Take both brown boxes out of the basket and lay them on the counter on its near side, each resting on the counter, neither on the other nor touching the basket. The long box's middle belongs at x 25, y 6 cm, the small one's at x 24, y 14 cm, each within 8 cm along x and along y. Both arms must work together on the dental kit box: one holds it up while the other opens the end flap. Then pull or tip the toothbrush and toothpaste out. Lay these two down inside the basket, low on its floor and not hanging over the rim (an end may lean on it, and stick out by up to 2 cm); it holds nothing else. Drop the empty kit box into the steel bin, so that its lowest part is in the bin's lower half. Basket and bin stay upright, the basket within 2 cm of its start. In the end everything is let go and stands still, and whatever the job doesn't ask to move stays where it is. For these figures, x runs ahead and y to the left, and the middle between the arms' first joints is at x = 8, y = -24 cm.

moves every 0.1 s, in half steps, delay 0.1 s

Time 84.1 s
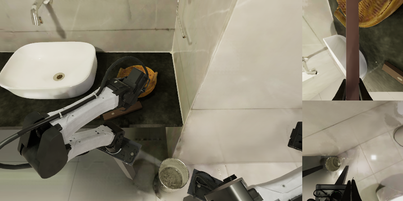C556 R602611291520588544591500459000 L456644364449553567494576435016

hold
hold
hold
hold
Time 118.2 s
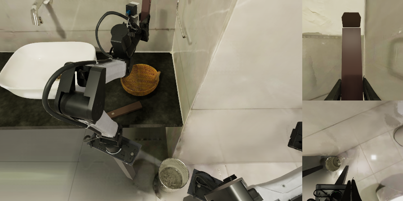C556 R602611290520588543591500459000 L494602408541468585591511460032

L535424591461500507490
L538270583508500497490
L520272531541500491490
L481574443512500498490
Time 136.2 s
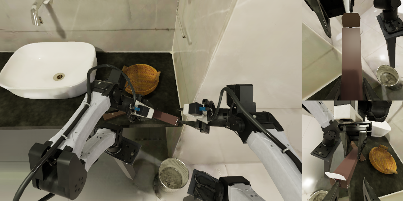C556 R529625318414543529515466593036 L506638325590542486464553423031

R517476508506500501500
R518474514508500499500 L500504502
R518474518510502499500 L500506504
R514476518510502499500 L498506502
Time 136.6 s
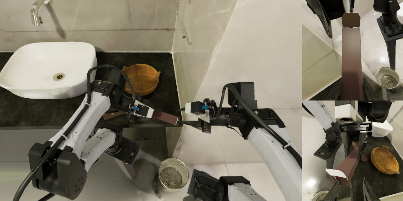C556 R530624318413542527514469594036 L507637324591539485464553423031

R514478516510504497500 L498506502
R514478516510504497500 L498506502
R514478516510504497500 L498506502
R514478516510504497500 L498506502
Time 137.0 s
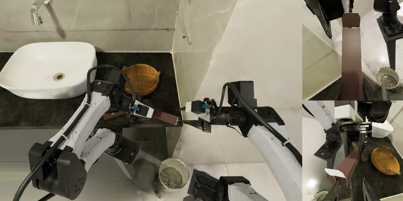C556 R530624319413542526513469594036 L507637324591540485464553423031

R514478516510504497500 L498504502
R512480516510504497500 L498506502
R510484513510504497500 L500506502
R503494504 L500506502
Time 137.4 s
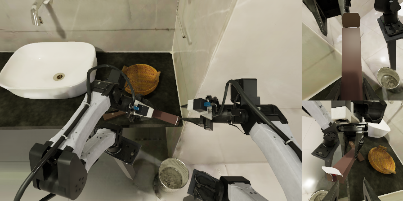C556 R532621321414542530515464592036 L507637325591540486465553423031

R499506496 L500504500
R499506494
R499506494
R499504494
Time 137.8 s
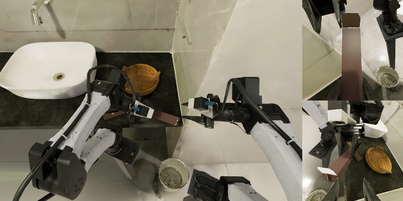C556 R532621321414542530515464592036 L506638324590541486464553423031

R499506494
R499506496
R499506496
R499506496
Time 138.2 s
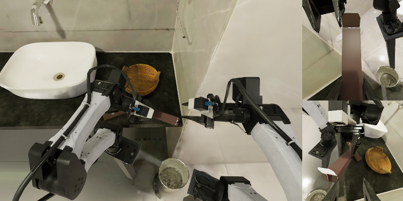C556 R532620321414542530515463592036 L506638324590541486464553423031

R500506498
R500508498
R500508498
R497512490
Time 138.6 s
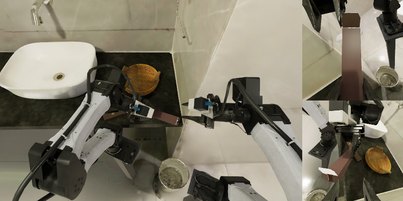C556 R532621321414542530515464592036 L507638325590541486464553423031

R494514483
R492512481
R492508483
R493506491
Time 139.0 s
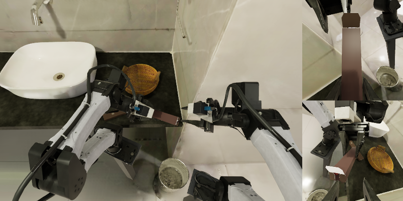C556 R531623318415542530515463592036 L507638325590541486464553423031

R494504497
R494502501
R494500503
R491502505
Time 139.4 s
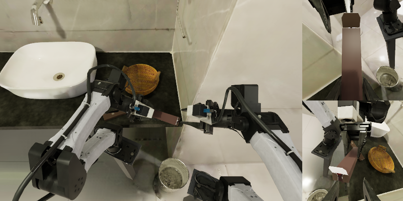C556 R531623317415542530515464592036 L507638325590541486464553423031

R489504505
R487506506
R487508506
R491506505
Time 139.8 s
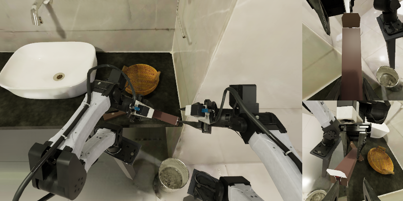C556 R530624318415542531514462591036 L507638325590541486464553423031

R494506503494500501500
R494504503
R494504501
R494502501
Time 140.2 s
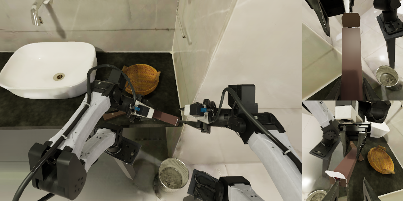C556 R530624319415542531515463592036 L506638325590542486464553423031

R494502501
R494502501
R494500499
hold
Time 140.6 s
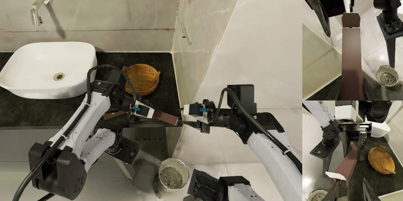C556 R529624319415543530515464592036 L506638325590542486464553423031

hold
hold
R500498500500500502514
R500498500500500502514
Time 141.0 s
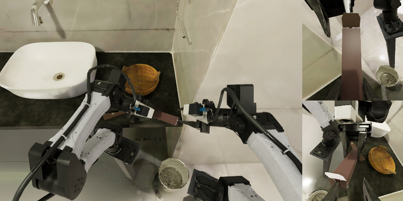C556 R529624319415542531515463592043 L506638325590542486464553423031

R499500496498500502507
hold
hold
hold
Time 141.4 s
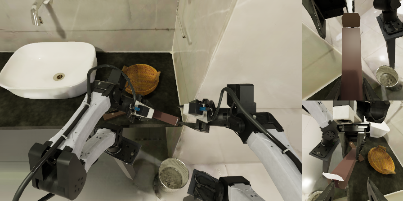C556 R529624319415542531515464592050 L506638325590541486464553423031

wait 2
R500502496
R502500496
R503500494
R503500494
R502498496
R502500496
R502500496
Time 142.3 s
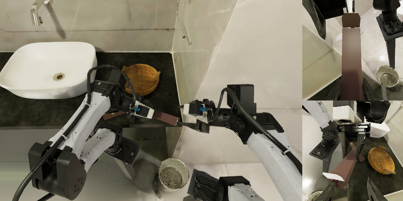C556 R529624319415542531515464592050 L507638324590541486464553423032

R502500496
hold
hold
hold
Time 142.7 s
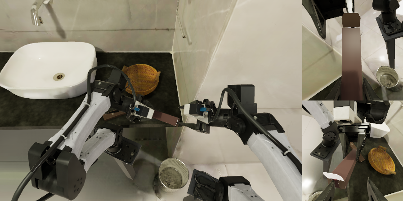C556 R529624318414541530515464592050 L507638324590541485463553424031

hold
hold
hold
hold
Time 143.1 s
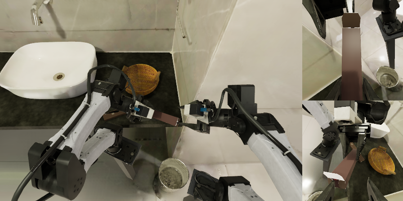C556 R529624318414541530515464592050 L507638324590541485463553424032

hold
R507498505
R513496508
R511492509
R506484513506498499500
R502478518512498499500
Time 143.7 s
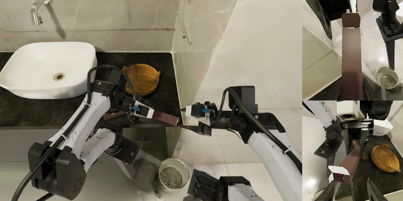C556 R531627317414544527515470594050 L507637324591539484464552423032

R503472521514500500500 L498504504
R502470520514500500500 L498506504
R499472522514500500500 L498504504
R497474524514500500500 L498504504
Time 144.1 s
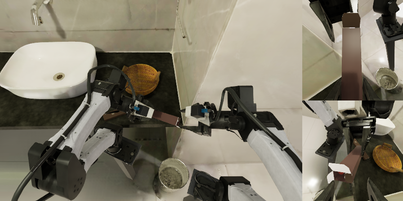C556 R531627317414544527514470594050 L507637324591539484464552423032

R495474526514502500500 L498504502
R493478525512502499500 L498504502
R491482523508502499500
R494486519
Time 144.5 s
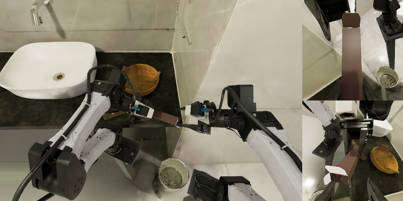C556 R530626318414542528514466593050 L507638324590541486464553423032

R496488518
R496486516
R496486516506502499500
R496486516506502499500
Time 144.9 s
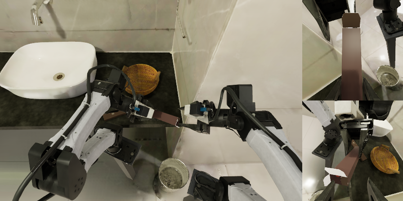C556 R530626319414543528514467593050 L506638325590542486463553424032

R496484516506502499500
R496486514
R499486512 L502498496
R499484510 L502498496
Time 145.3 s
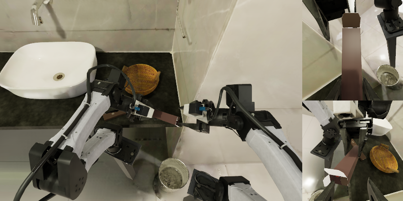C556 R530627320415544529515467593050 L506638325590542487464553423032

R499482508506500501500 L503496494
R499482508506500501500 L503496494
R499482508506500501500 L503496494
R499482508506500501500 L503496494
R499482508506500501500 L503496494
R499482508508500501500 L503496494
R499482508508500501500 L503496494
R504478500508500501500 L503496494
R511472495508500501500 L503496494
R515472490518514502500 L503496494
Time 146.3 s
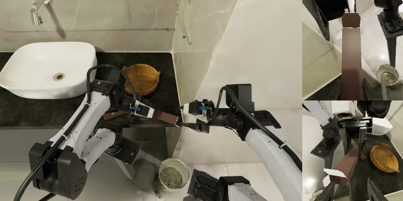C556 R530626319415544529515468593050 L506638325590542487464553423032

R516474488528528503500 L502498496
R517492480528544505500
R520516482515558508500 L498510502
R523532491505562509500 L496510503499498506490
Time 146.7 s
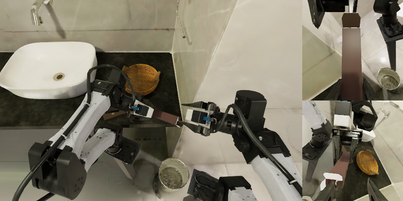C556 R529618315418528550528442577050 L507637324591539485464554424032

R530538504501564508500 L496510503501498506490
R534542518493552505500 L498508504
R535536527490540501500 L498506504
R531534528490530499500
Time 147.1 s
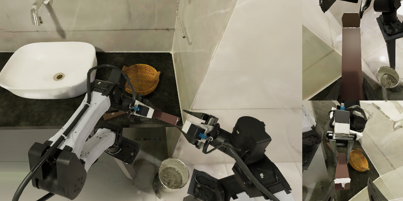C556 R529619312426521564543441569050 L507637324590541485464553424032

R522532517492520497500
R519532512492514497500
R517530508495512495500
R513522506497508496500
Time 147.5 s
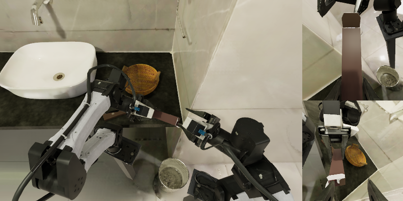C556 R531620313431522569548443566050 L507638325590541486463553424032

R510514503496506498500
R504510502
R502506500
hold
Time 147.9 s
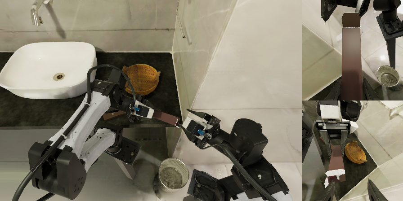C556 R532622314434524571550443566050 L507638325590541486463554424032

hold
hold
hold
R498504504
R497508510
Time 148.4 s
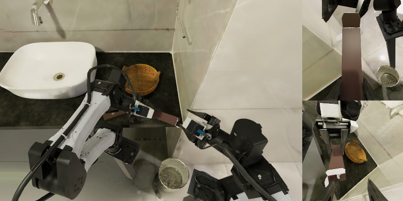C556 R532623314434525571550444566050 L507638325590541486463554424032

R497506508
R497504506
R500502504
R500500504
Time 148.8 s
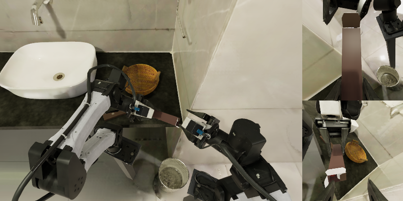C556 R532624314434525571550444566050 L507638325590541486463554424032

R498500504
R498500504
hold
hold
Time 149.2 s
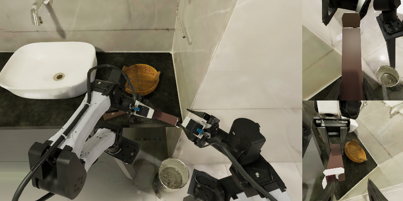C556 R532624315434525571550444566050 L507638325590541486463554424032

hold
R498500502
R496500503
R493502505
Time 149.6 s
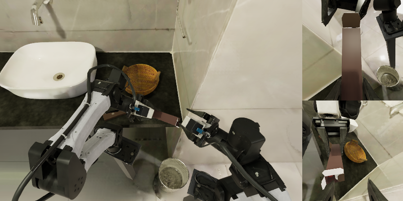C556 R532624316434525571550444566050 L507638325590541486463554424032

R493504505
R496504503
R496504500
R496502500
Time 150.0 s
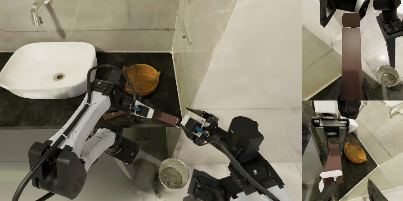C556 R532624316434525571550444566050 L506638325590542486463554424032

R496502500
R496502500
hold
hold
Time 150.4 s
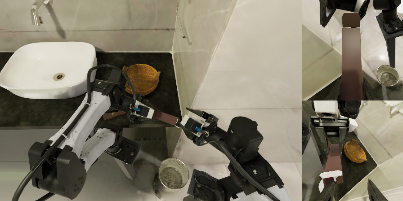C556 R532624316435525572550443565050 L506638325590542486463553424032

L502496498
L502496498
hold
hold
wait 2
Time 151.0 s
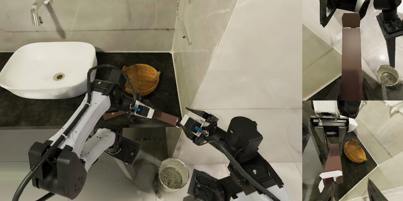C556 R532624317435525572551444565050 L506638325590542486463553424032

R498500498500498500485
R498500498500498500485
R500498500500500500492
R504496502
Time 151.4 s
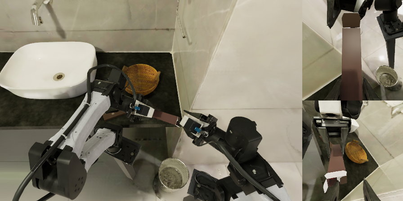C556 R531624316434525570549444567036 L506638325590542486464552422032

R504496502
R504496502
R504496502
R504496502
R504496502
R502496500
R502494500
R504494500
R504494500
R504492499
R504492499
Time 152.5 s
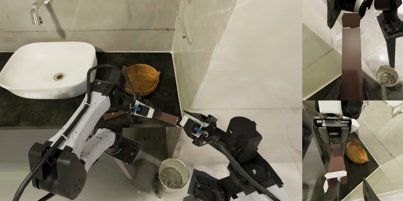C556 R531625316433525570549444567035 L506638325590542486464553423032

R506490499
R506490501
R506488501
R508488501
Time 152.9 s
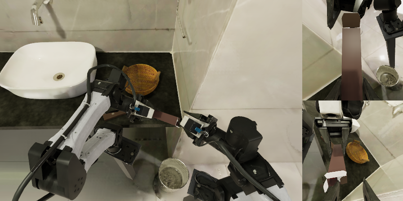C556 R531625316433526569549445568035 L506638325590542486463553424032

R508488501
R508488501
R510486503
R510486503506502499500
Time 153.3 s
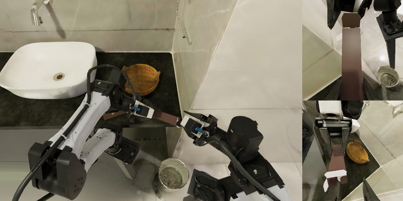C556 R531624315433526569549446568035 L507637324590541486464553424032

R510484503506502499500
R509484505506502497500 L498504502
R509482507506504497500 L498504502
R509482511506504497500 L498506502
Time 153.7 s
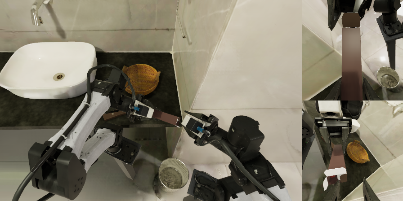C556 R532624315432526569549446569035 L507637324591540485464553424032

R509482511506504497500 L498506504
R509482511506504497500 L498506502
R509482511508504497500 L498506502
R509480511508504497500 L498506502
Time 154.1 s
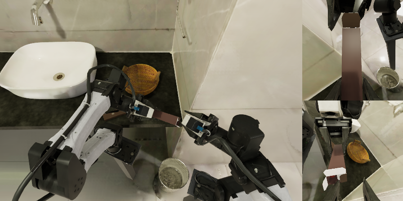C556 R532624316432527568549447569035 L507637324590540485464553423032

R509480509508504497500 L498504502
R509480509508504497500 L498504502
R509480509508506499500 L498504502
R509480509508506499500 L498504502
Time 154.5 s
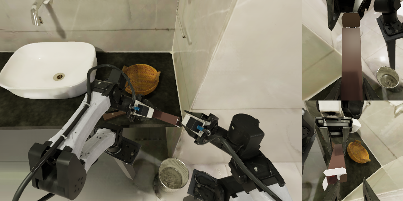C556 R532624316431527568547446570035 L507637324591540485464553423032

R509482509508506499500 L498504502
R509484507506506501500 L498506502
R507486507506506501500 L500506502
R505488507504506500500 L500506502
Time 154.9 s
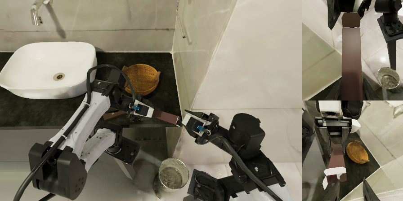C556 R532624316432527568547445569035 L507637325591539486465553423032

R505488505504506500500 L498506500
R505490505504504500500 L498506498
R503490504 L498506500
R503490504 L498506500
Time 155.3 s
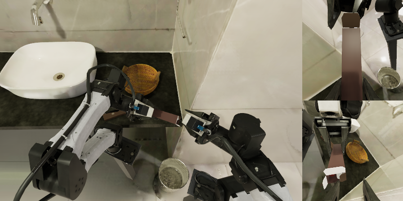C556 R532623316432526569548445568035 L507637325591539486465554423032

R503492504 L498506500
R502492502 L498506498
R502494502 L498506498
R502494500 L500506496
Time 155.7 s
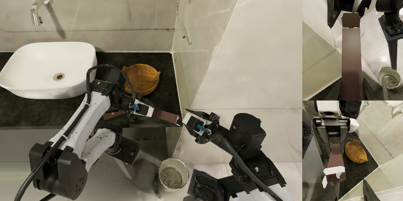C556 R533623317433526569548444568035 L507637325591539487466554423032

R500494500 L500506496
R500496500 L499508496
R495502495 L499506494
R482540482486486500500
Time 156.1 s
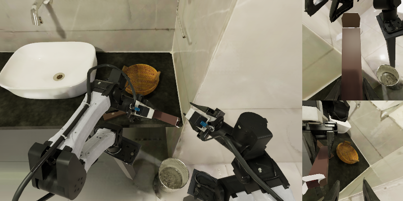C556 R535616319438519576553439559035 L506638325589543486462554425032

R480546481484484500500 L502494500495498495490
R480544481486486500500 L502494500495498495490
R482540484488486501500 L502494500495498495490
R485530488490490501500 L502494498495498495490
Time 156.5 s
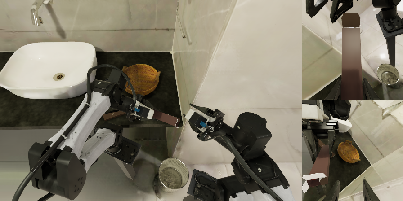C556 R535620318437523574552442562035 L506638325589543486462554425032

R489514491494492501500 L502494498494500497490
R493508493496494501500 L502496498
R494506497
R498504500
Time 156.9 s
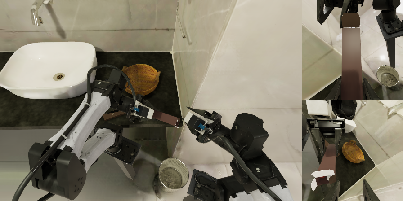C556 R534621317434524571550443565035 L506638324590541485463553424032

hold
hold
hold
R503502492
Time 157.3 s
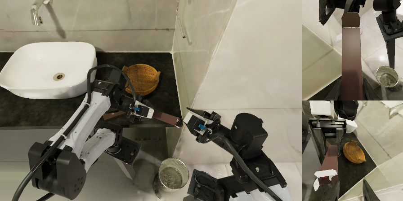C556 R533622317434525571549444566035 L507638324590541485463553423032

R504502484
R501502478
R497502477
R494504487
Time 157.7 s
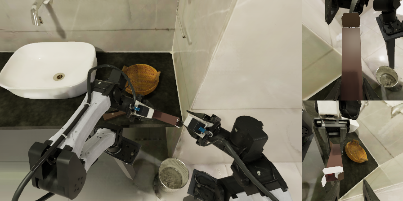C556 R532623314432525569548445568035 L507638324590541485463553423032

R496506500504506499500
R497504510504508499500
R498500516504510499500
R502498514504510499500
